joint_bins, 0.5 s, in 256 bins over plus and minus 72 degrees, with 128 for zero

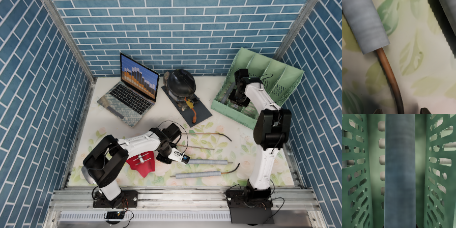R joints 2 125 106 -58 10 34, 479 -323 89, 23 -17 -96, -56 -83 1, 18. L joints -46 101 57 -40 14 68, 186 50 26, -11 -24 -96, -90 43 -1, 32. Camera -90 36 935, 51 1 -86, 0 -100 -2

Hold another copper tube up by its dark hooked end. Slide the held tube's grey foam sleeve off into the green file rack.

128 130 127 128 128 128 2 128 129 128 127 128 128 88
